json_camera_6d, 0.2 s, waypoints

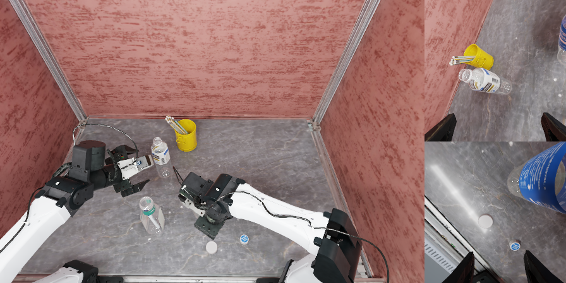R -1 247 744, -10 54 83, 54 -68 50, 54. L -225 79 762, 49 -12 87, 35 93 -7, 91. Camera 886, 1 -63 -77
{"right": {"position": [-0.001, 0.247, 0.744], "rotation": [-0.838, -0.497, 0.227, 0.537, -0.678, 0.502], "gripper": 0.054}, "left": {"position": [-0.225, 0.079, 0.762], "rotation": [0.801, -0.336, -0.496, 0.351, 0.934, -0.066], "gripper": 0.091}}

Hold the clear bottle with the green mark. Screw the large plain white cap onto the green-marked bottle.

{"right": {"position": [-0.010, 0.310, 0.790], "rotation": [-0.947, -0.274, 0.170, 0.320, -0.738, 0.594], "gripper": 0.059}, "left": {"position": [-0.253, 0.102, 0.781], "rotation": [0.719, -0.316, -0.620, 0.246, 0.949, -0.198], "gripper": 0.091}}
